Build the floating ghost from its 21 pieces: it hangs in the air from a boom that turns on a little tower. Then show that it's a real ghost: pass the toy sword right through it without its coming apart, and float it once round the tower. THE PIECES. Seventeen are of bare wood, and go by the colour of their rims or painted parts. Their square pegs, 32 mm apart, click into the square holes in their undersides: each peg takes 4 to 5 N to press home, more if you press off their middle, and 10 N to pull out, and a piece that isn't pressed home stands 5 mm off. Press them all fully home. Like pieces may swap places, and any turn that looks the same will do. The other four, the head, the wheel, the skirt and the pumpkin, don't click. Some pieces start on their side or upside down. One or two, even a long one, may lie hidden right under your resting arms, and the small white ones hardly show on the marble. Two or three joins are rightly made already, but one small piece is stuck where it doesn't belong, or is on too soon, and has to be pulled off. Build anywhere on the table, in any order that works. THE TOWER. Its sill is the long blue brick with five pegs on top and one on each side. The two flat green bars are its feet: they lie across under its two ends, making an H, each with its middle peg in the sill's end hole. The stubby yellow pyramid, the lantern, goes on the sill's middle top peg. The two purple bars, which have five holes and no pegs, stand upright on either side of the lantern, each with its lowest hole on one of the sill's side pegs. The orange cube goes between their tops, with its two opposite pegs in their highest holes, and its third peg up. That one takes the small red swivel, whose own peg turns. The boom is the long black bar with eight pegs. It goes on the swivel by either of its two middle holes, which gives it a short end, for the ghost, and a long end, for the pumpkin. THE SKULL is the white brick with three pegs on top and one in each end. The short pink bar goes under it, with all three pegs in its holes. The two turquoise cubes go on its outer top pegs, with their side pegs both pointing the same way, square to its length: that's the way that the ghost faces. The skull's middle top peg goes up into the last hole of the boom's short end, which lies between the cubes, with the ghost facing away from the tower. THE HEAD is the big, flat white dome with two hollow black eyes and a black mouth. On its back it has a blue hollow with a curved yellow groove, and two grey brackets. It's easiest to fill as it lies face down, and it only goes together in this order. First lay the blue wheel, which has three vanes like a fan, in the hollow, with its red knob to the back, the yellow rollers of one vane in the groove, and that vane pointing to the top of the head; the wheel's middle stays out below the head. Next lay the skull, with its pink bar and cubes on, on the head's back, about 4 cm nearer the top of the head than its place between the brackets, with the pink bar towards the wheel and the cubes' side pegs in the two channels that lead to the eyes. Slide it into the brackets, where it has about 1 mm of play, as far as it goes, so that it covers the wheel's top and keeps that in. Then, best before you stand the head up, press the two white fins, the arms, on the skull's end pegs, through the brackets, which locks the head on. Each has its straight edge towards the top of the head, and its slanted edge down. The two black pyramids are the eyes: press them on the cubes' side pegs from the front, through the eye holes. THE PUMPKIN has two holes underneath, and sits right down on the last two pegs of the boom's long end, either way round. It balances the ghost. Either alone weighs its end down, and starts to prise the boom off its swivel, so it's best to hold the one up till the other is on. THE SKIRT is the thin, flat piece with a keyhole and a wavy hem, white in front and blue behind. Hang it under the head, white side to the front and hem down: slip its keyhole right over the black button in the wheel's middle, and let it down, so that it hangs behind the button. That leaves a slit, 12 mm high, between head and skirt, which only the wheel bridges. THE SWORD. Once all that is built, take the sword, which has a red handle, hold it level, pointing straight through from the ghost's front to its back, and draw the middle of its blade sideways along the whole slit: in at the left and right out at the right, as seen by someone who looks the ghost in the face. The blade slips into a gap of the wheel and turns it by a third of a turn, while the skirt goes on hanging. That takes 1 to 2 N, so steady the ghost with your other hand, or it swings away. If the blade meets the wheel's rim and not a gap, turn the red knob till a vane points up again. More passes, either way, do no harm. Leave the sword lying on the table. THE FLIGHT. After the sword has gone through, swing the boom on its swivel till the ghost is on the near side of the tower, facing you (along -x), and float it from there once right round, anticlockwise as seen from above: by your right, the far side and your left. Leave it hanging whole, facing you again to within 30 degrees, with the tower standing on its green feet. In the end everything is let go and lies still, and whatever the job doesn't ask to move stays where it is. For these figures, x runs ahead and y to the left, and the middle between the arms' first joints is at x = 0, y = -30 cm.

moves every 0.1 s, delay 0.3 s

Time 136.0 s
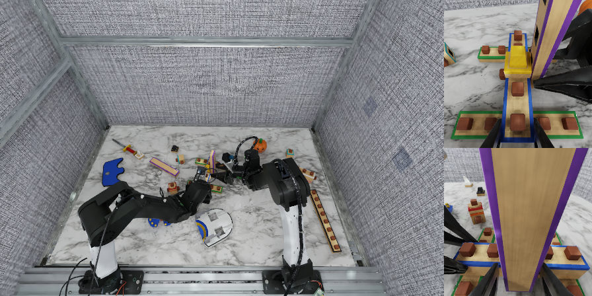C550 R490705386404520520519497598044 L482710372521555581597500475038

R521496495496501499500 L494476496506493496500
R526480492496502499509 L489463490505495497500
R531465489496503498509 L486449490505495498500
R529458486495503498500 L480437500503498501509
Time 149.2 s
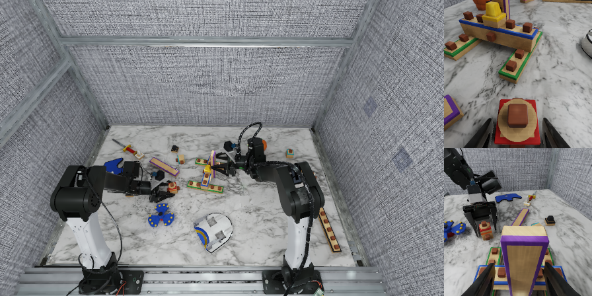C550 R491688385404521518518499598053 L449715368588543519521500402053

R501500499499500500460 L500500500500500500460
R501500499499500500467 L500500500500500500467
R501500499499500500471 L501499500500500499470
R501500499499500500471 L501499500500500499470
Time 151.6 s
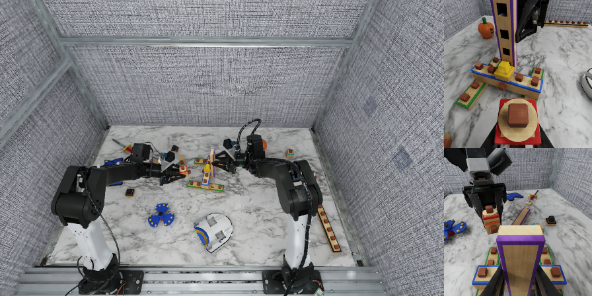C550 R491688387403522514514500599030 L463695378591538516517500402031

R499501498500495501490 L526455519503503493490
R499501498500496501490 L523464514500503493490
R500501498500496501490 L519473511499503494490
R500501497500496501490 L513479508499503495490
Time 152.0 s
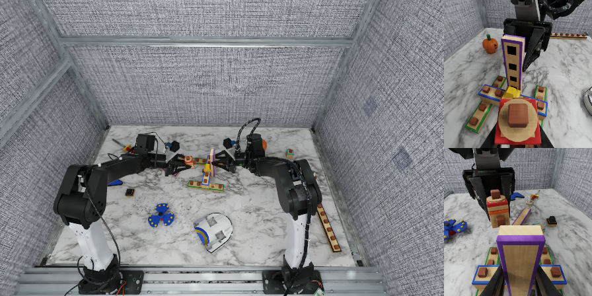C550 R491688388403522513513500599030 L469685383593534516516501401031

R500501497500496501490 L513480507500503495490
R500501497500497501490 L514482505501503495490
R500501497500497501490 L515483504501504495490
R500501497500497501490 L514486503502504495490
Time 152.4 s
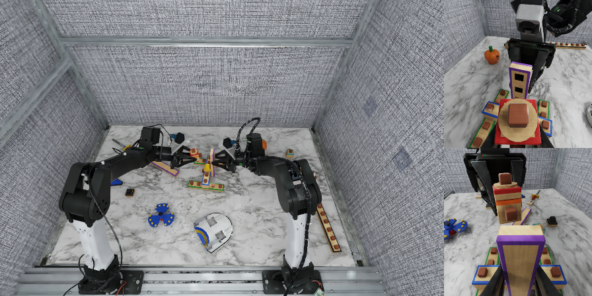C550 R491688388403522512512500599030 L474679387594532515516499401031

R500501497500497501490 L512488504504503496490
R500501497500497501490 L510490503504503496490
R500501497500497501490 L510490503505502496490
R500501497500497501490 L509491503505502496490
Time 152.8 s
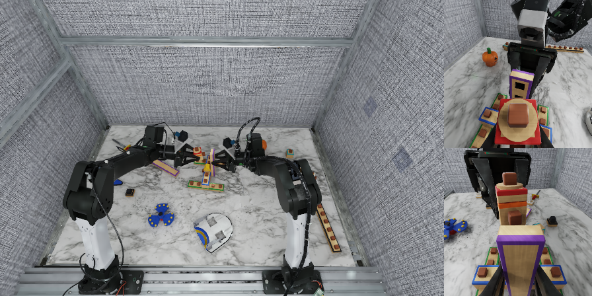C550 R491688388403522512512500599030 L478679387594531513515496401031

R499500497500497501490 L508491503505502496490
R499500497 L506493502505502497490
R499500497 L504493502504502497490
R499500498 L503493502504501498490
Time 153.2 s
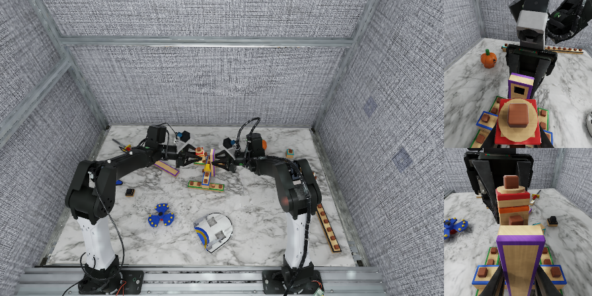C550 R491688388403522511511500599030 L480679387595530512514496401031

R499500498 L503493501503501498490
R499500498 L503493501503501498490
L503493501503501498490
L503493501504502498490
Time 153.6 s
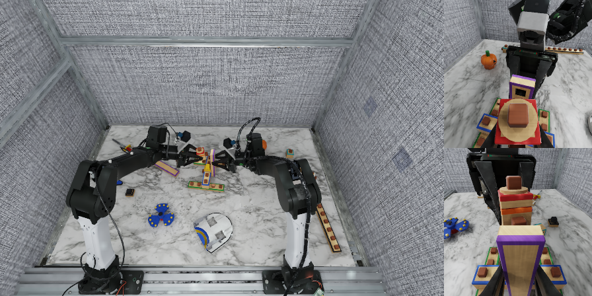C550 R491688388403522510510499599030 L480679388595529512514496401031

L503493501504501498490
R499500498 L503493501504501498490
L503493502504501498490
L502493501504501498490
L502493501503501498490
L502493501503501498490
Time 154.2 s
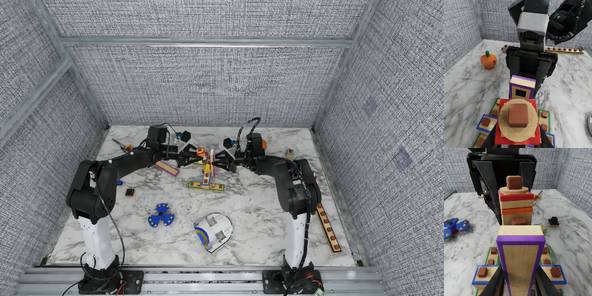C550 R491688387403522510510499599030 L481679388595529512514496401031

L502493501503501498490
L502493501503501498490
L502493501504501498490
L502494501503501498490
L502495500503502498490
